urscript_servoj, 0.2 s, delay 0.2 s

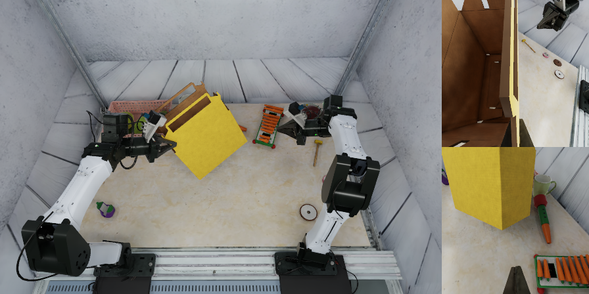R joints -12 108 92 -62 -64 -76, 410 -238 229, 29 86 -43, 95 -31 1, 0. L joints -7 77 65 -32 52 17, 322 130 274, 35 -84 -42, -82 -49 30, 2. Camera -140 -36 950, 55 1 -83, 0 -100 -2
servoj([-0.2108, 1.8854, 1.6134, -1.0736, -1.1221, -1.3341]) # right
rq_move(255) # right
servoj([-0.1170, 1.3374, 1.1327, -0.5522, 0.9133, 0.3040]) # left
rq_move(248) # left

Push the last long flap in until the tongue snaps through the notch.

servoj([-0.2108, 1.8957, 1.6134, -1.0809, -1.1224, -1.3341]) # right
servoj([-0.1823, 1.3925, 1.2341, -0.7176, 0.8435, 0.7257]) # left
rq_move(255) # left
